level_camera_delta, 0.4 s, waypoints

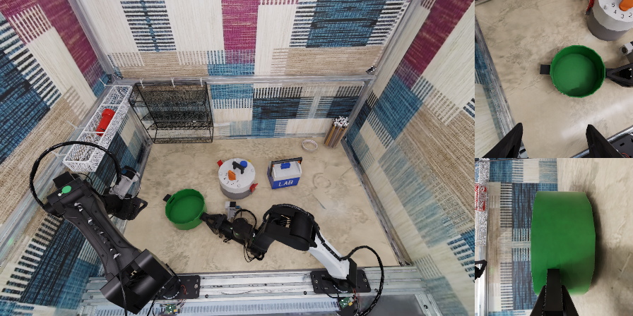R -143 830 350, -88 8 47, 7 100 -4, 12. L -346 621 321, 23 82 52, 91 0 -40, 66. Camera 882, -1 78 63, 100 1 0

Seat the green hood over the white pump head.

R511378520542514481488 L500500500500500500501
